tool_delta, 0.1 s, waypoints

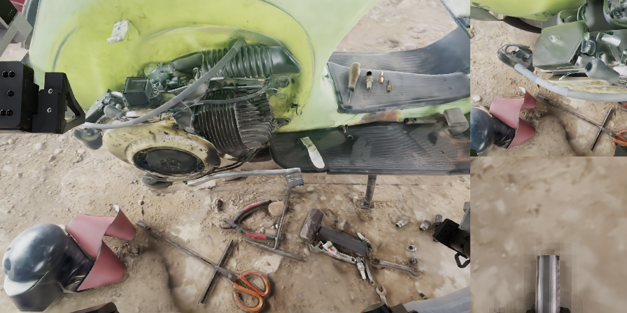R 613 739 195, 19 80 57, 85 15 -50, 16. L -257 249 213, 0 89 45, 100 0 1, 92. Camera 755, 0 86 52, 100 0 0

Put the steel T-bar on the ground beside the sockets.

R509506505499503500485 L500500500
